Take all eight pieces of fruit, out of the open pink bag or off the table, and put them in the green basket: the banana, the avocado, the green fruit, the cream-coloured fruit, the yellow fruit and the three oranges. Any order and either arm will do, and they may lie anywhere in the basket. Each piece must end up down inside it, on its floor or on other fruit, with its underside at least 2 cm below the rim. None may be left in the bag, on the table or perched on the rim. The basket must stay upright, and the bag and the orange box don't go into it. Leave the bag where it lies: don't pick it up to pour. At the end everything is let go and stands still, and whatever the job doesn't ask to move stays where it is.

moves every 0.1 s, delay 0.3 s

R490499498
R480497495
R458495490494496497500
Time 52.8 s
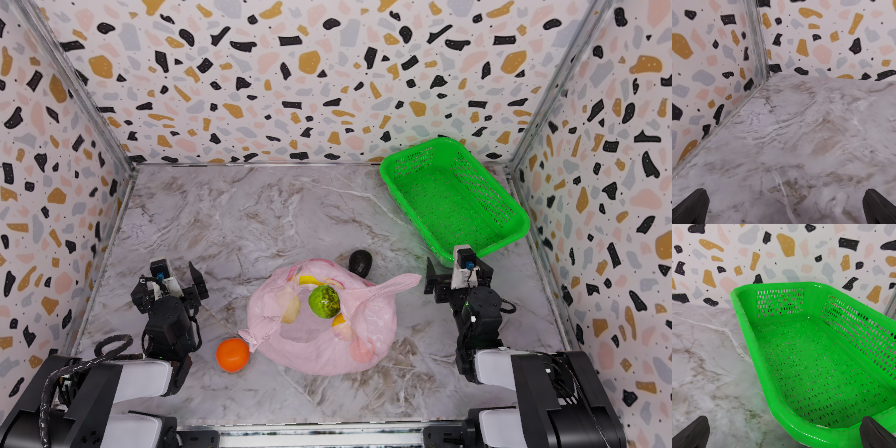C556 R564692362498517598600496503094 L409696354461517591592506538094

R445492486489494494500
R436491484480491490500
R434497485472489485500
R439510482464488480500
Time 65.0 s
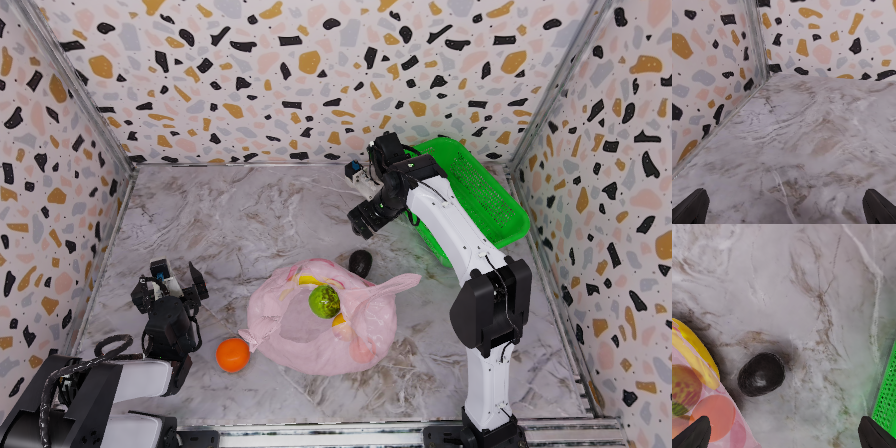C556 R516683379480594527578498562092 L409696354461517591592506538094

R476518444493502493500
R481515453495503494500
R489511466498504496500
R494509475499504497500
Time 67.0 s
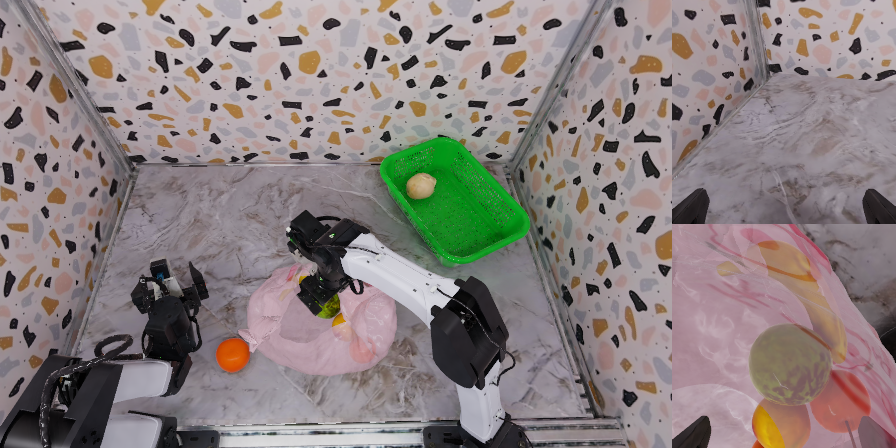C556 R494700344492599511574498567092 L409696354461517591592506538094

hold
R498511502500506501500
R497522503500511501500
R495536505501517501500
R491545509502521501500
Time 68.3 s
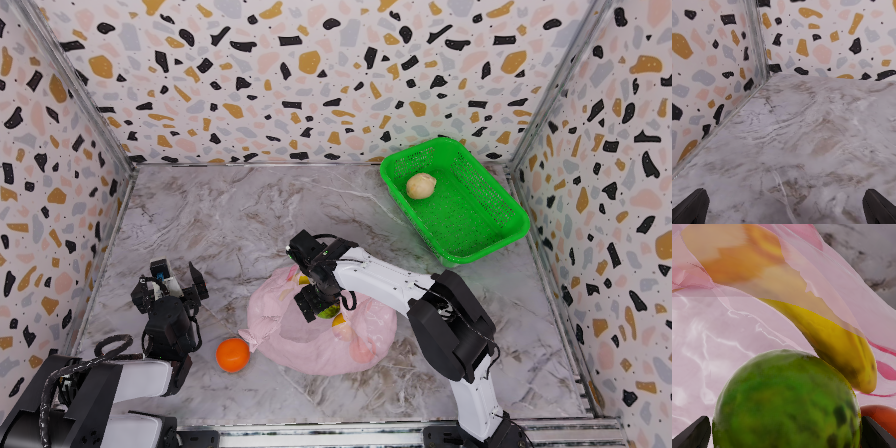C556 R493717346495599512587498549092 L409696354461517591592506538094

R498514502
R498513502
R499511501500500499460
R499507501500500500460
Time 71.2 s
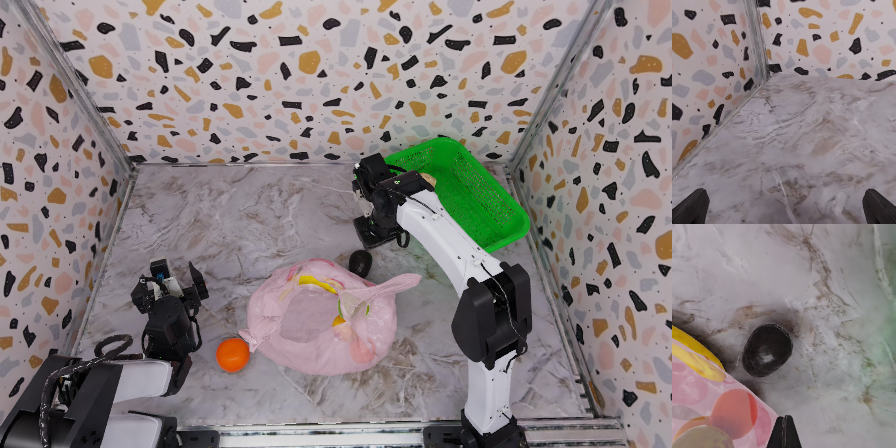C556 R520689372495597524593496537000 L409696354461517591592506538094

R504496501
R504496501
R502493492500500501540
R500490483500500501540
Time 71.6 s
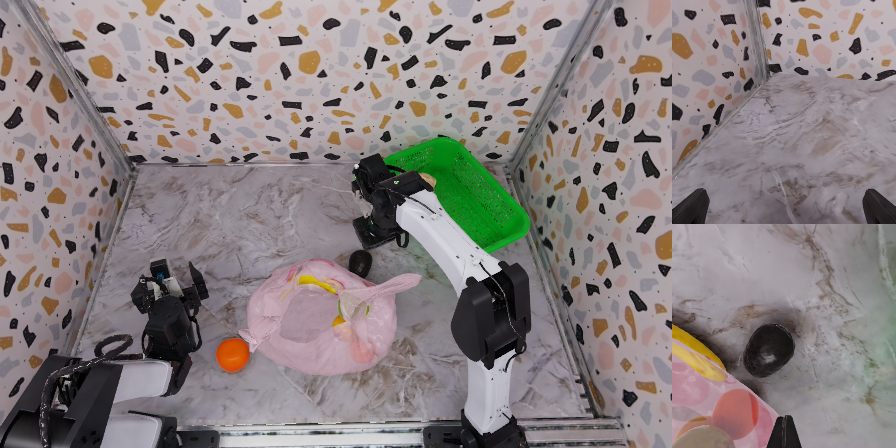C556 R520689372495597524593496536000 L409696354461517591592506538094

R495483462501500501540
R492473446502501502540
R486467433504502504540
R485468429505504505527
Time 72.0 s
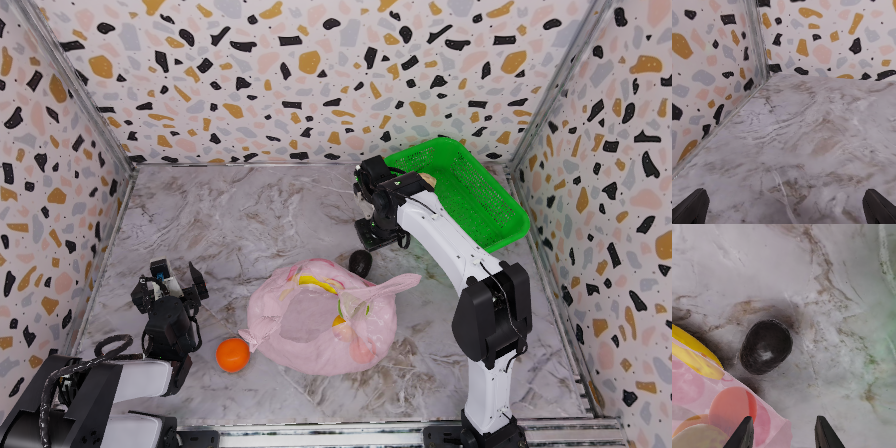C556 R522690370496598522593496536043 L409696354461517591592506538094

R490483436504506504511
R493496446503507503500
R495506464502507502500
R495510477503507502500
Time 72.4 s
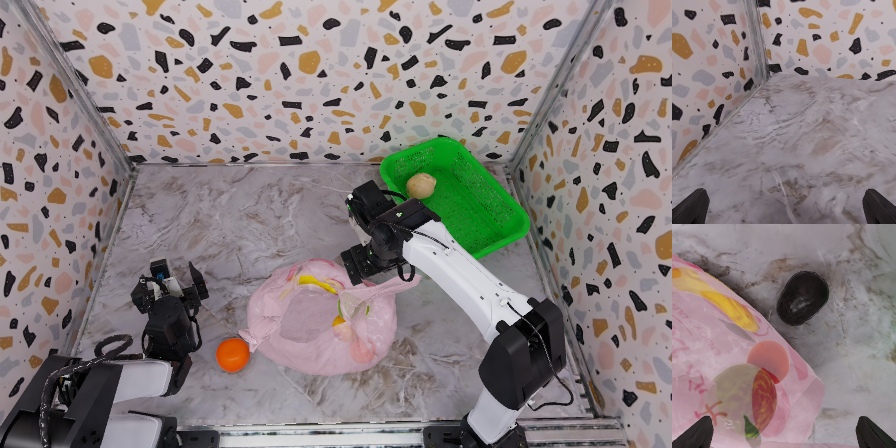C556 R517683349492597524593498537091 L409696354461517591592506538094

R495509490504505502500
R496506497504504502500
R497499501505503503500
R498495502505502502500
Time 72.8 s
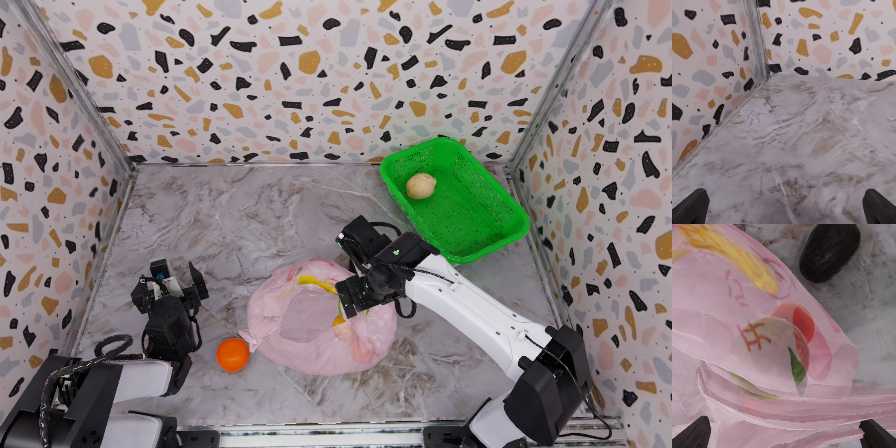C556 R516687336494597522594499533093 L409696354461517591592506538094

R499494501504501502500
R499493500504500502500
R500493499503500501500
R500493498503500501500
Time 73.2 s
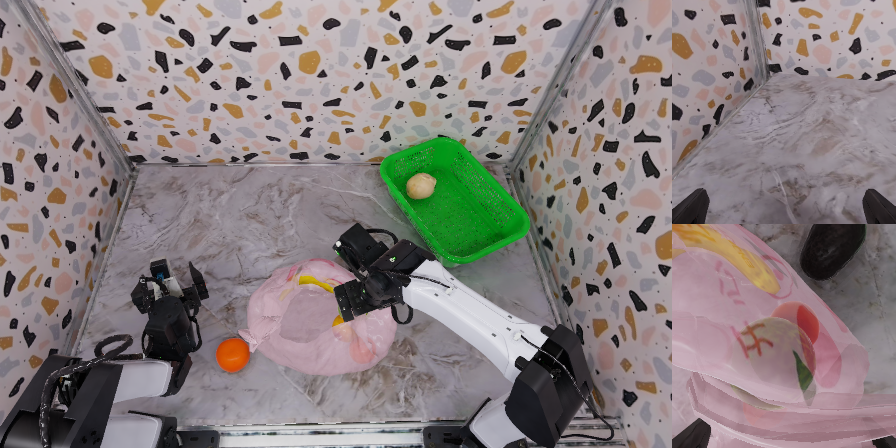C556 R515689336493597524595499531093 L409696354461517591592506538094

R500493498
R500496499
R501499499
hold
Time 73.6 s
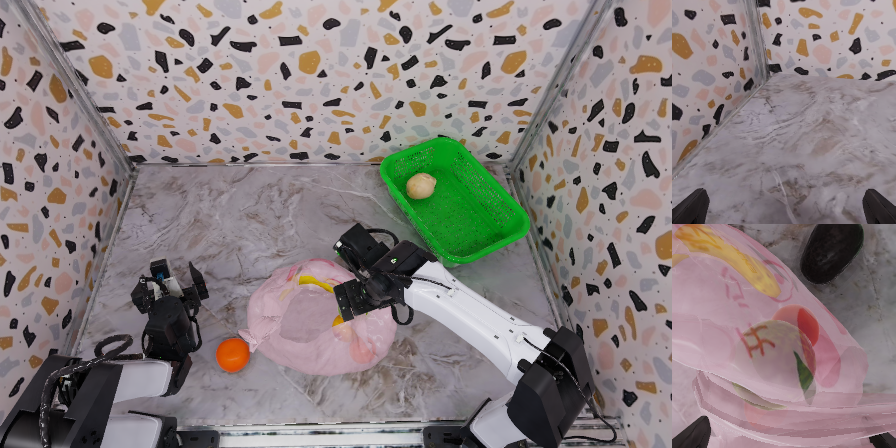C556 R515688336492596526595499531093 L409696354461517591592506538094

hold
hold
hold
R496511502
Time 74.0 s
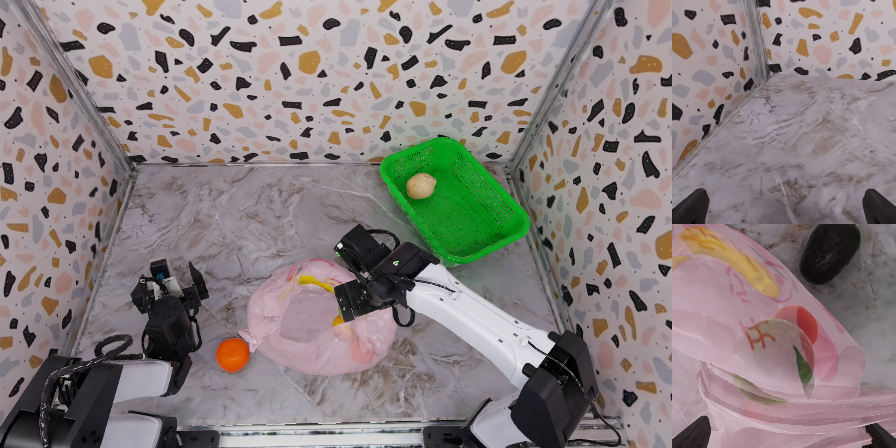C556 R515688336492596527595499531093 L409696354461517591592506538094

R494521504
R490537506
R487547510
R486547512
R487540513
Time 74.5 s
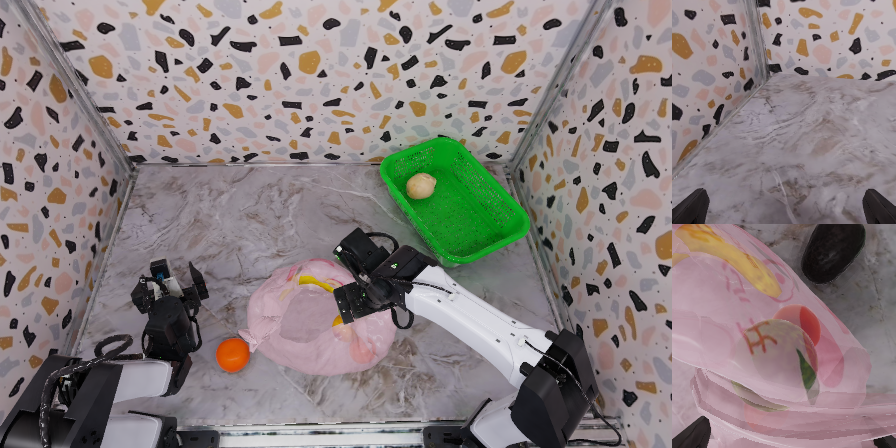C556 R515691336492596527595499531093 L409696354461517591592506538094

R489527513
R490520512
R493514509
R496511506
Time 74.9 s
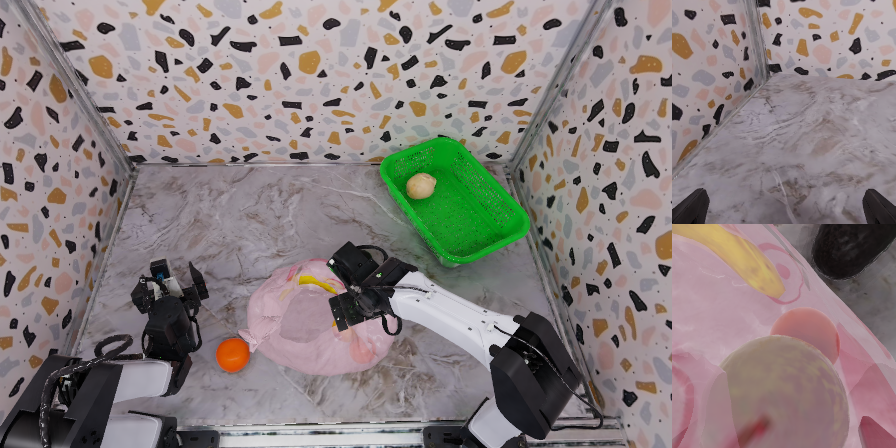C556 R512705338493596526595498531093 L409696354461517591592506538094

R499508503
R500508501
R501508501
R501508500
